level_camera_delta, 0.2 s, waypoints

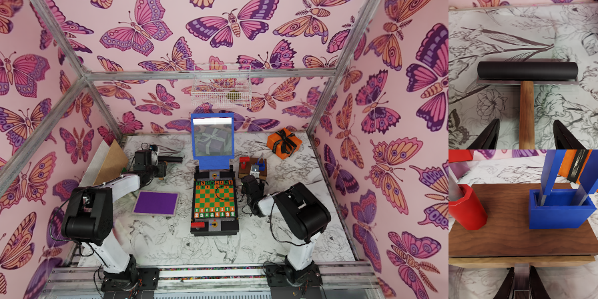R 134 855 494, 11 53 84, 99 0 -12, 14. L -327 815 548, 3 71 70, 100 0 -5, 57. Camera 888, 0 78 63, 100 1 0

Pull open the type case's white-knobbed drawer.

R499500484500501500486 L500500500500500500500
